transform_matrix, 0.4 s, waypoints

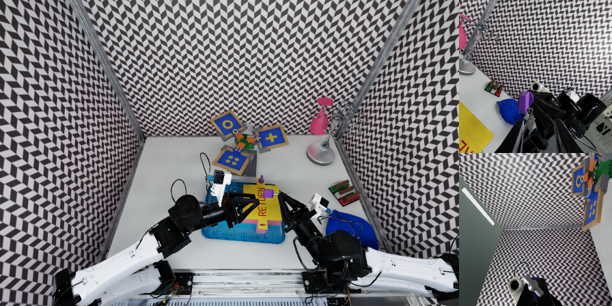R 176 -93 344, 86 49 14, 8 15 -99, 6. L 157 -3 363, 29 -95 8, -75 -18 64, 34. Camera -107 58 905, 63 1 -78, -1 -100 -1
right matrix: 0.500 0.078 0.862 0.176 -0.861 0.154 0.486 -0.093 -0.094 -0.985 0.144 0.344; gripper: 0.006
left matrix: 0.594 -0.749 0.293 0.157 0.246 -0.178 -0.953 -0.003 0.766 0.638 0.079 0.363; gripper: 0.034

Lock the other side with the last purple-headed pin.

right matrix: 0.515 0.062 0.855 0.166 -0.839 0.240 0.488 -0.094 -0.175 -0.969 0.176 0.364; gripper: 0.000
left matrix: 0.595 -0.746 0.298 0.158 0.246 -0.184 -0.952 -0.002 0.765 0.640 0.074 0.362
